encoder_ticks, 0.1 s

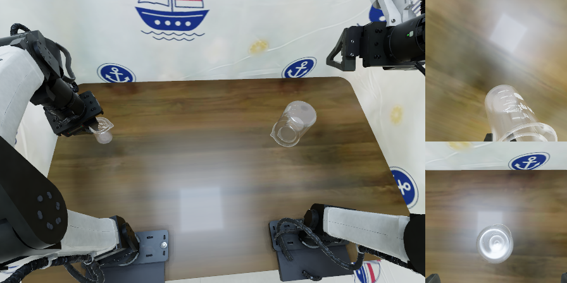R joints -13 77 97 -78 -11 -11, 297 -266 316, 54 6 -84, 3 -100 -5, 94. L joints 17 90 71 -66 2 -14, 279 308 123, 8 -1 -100, 50 -86 5, 11. Camera -7 50 607, 43 -8 -90, -8 -100 5
1900,2929,3148,1158,1927,1920,94,2239,3077,2854,1292,2070,1893,11

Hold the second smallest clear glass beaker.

1914,2938,3126,1247,1861,1896,94,2200,3025,2799,1300,2155,1838,0
